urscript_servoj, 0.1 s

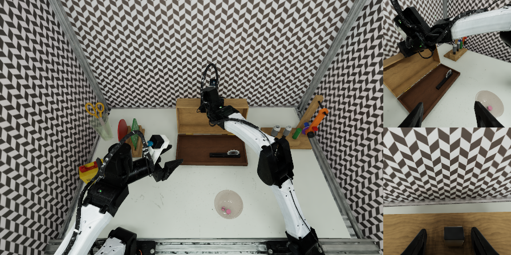R joints 32 136 127 -21 30 17, 594 -22 209, 89 -1 -45, -2 -100 -1, 54. L joints -20 44 45 -17 34 11, 236 125 305, 56 -79 -26, -82 -58 -1, 64. Camera -119 57 879, 63 1 -77, 0 -100 -2
servoj([0.5576, 2.3724, 2.2088, -0.3632, 0.5171, 0.2983]) # right
rq_move(109) # right
servoj([-0.3436, 0.7695, 0.7798, -0.3018, 0.5850, 0.1928]) # left
rq_move(82) # left

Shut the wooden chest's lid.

servoj([0.5454, 2.3851, 2.2310, -0.3917, 0.5093, 0.2982]) # right
rq_move(108) # right
rq_move(81) # left
